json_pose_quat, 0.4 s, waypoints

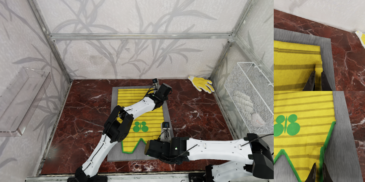R 163 -68 142, 64 4 -77, -3 -100 -8, 11. L 505 -106 112, 79 -19 -59, 2 -94 33, 11. Camera -145 65 897, 65 -2 -76, -2 -100 0
{"right": {"position": [0.163, -0.068, 0.142], "rotation": [0.030, -0.940, 0.028, -0.338], "gripper": 0.011}, "left": {"position": [0.505, -0.106, 0.112], "rotation": [0.149, 0.887, 0.082, 0.429], "gripper": 0.011}}

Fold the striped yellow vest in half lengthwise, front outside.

{"right": {"position": [0.163, -0.068, 0.141], "gripper": 0.000}, "left": {"position": [0.504, -0.104, 0.133], "rotation": [0.149, 0.888, 0.082, 0.426], "gripper": 0.000}}
